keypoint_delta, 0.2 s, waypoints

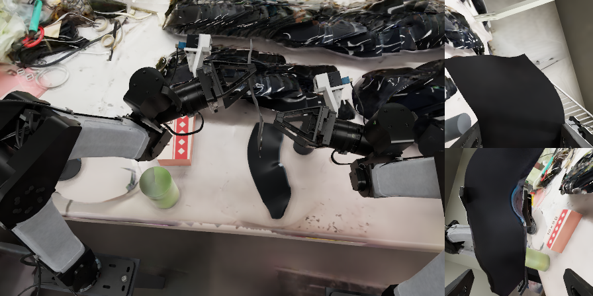R 97 520 302, -96 -2 27, 8 92 39, 94. L 34 464 367, 95 -14 29, -3 -94 -35, 76. Camera 699, -3 90 43, 100 3 0

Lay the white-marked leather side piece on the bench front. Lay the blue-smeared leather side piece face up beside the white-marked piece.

R499484502500494485498493508 L499507497498515511498477497
